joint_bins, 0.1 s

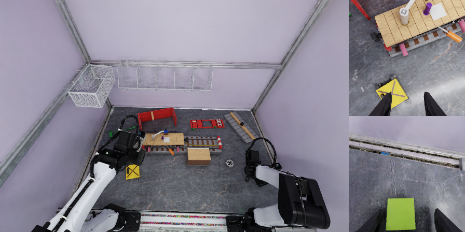R joints -8 88 30 -14 43 63, 231 -454 18, 12 -71 -70, -98 -19 3, 65. L joints -14 64 55 -51 3 5, 268 225 172, 48 -17 -86, -34 -94 0, 41. Camera -51 50 859, 64 1 -77, 3 -100 1

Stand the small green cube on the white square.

128 127 128 128 128 128 182 128 128 128 128 128 128 117
